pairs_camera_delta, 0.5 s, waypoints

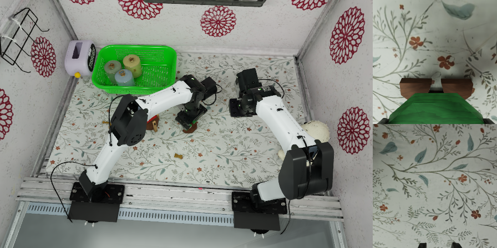R 200 -51 894, -5 10 99, 100 -8 6, 22. L 20 -7 980, 0 48 88, 70 -63 35, 75. Camera 912, 0 -48 -88

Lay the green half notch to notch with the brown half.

R: position x=+0 y=+1 z=+0 rotation rx=+0.3 ry=-0.2 rz=+0.3 grip=+1 | L: position x=-22 y=-8 z=+36 rotation rx=+0.1 ry=+0.2 rz=-0.1 grip=-7
